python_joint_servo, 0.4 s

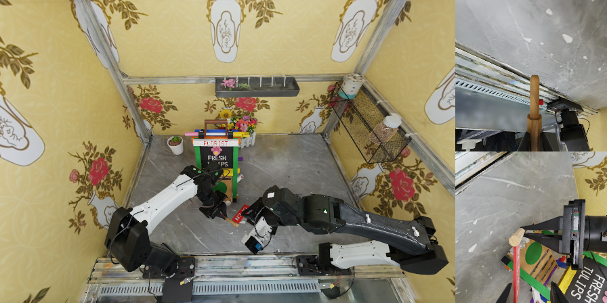R joints 72 67 69 -47 3 -78, 103 4 268, 26 66 -71, 41 59 69, 32. L joints -37 83 67 -70 30 -81, 148 87 164, -26 -44 -86, 72 -68 13, 10. Camera -140 64 889, 65 0 -76, -1 -100 -1
right.servo_j([1.250, 1.161, 1.210, -0.828, 0.054, -1.359])
right.gripper.move(0.032)
left.servo_j([-0.653, 1.442, 1.165, -1.229, 0.520, -1.418])
left.gripper.move(0.010)

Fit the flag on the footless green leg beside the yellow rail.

right.servo_j([1.252, 1.155, 1.209, -0.832, 0.052, -1.359])
right.gripper.move(0.033)
left.servo_j([-0.651, 1.443, 1.163, -1.218, 0.529, -1.423])
left.gripper.move(0.000)
